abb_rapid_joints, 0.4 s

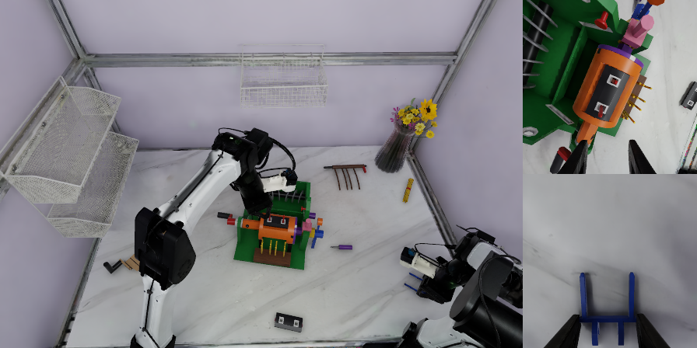R joints -41 83 39 -46 -12 -92, 176 -413 18, 12 15 -98, 78 -63 0, 48. L joints -32 119 120 -83 16 41, 335 41 185, -4 -31 -95, -96 -25 12, 38. Camera -116 60 878, 64 -2 -77, -2 -100 0
T_ROB_R: MoveAbsJ [-41.5,83.3,38.8,-46.2,-11.6,-92.4], vmax, fine, tool0;
T_ROB_R: g_MoveTo 47.8;
T_ROB_L: MoveAbsJ [-31.6,119.0,120.2,-83.4,16.0,41.5], vmax, fine, tool0;
T_ROB_L: g_MoveTo 37.6;

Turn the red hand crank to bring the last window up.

T_ROB_R: g_MoveTo 5.3;
T_ROB_L: MoveAbsJ [-27.9,112.0,108.8,-77.0,20.3,21.3], vmax, fine, tool0;
T_ROB_L: g_MoveTo 37.5;
